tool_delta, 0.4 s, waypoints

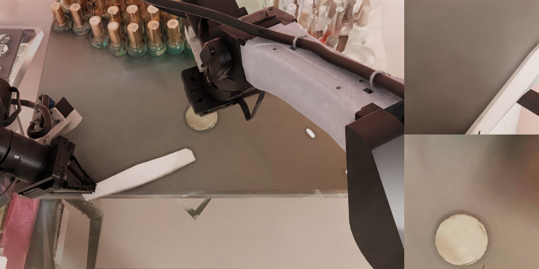R 26 635 408, -13 94 33, 92 -1 38, 7. L -163 688 278, 67 74 -6, 74 -67 -1, 1. Camera 703, 2 88 47, 100 -2 0

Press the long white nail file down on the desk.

R493501508500498499493 L495492505503497499501
